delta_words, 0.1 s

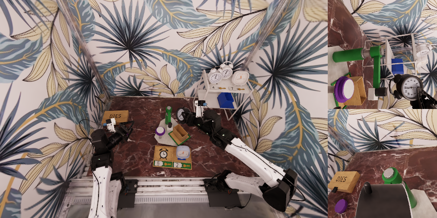R 147 582 426, -53 32 79, 81 46 36, 42. L -170 616 354, 59 17 79, 27 -96 1, 78. Camera 887, 2 79 62, 100 -3 0

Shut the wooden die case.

R left 36 up 35 near 11 tipnear 5 cw 6 tipleft 22 close 13 L right 45 up 53 near 29 cw 10 tipright 14 open 1
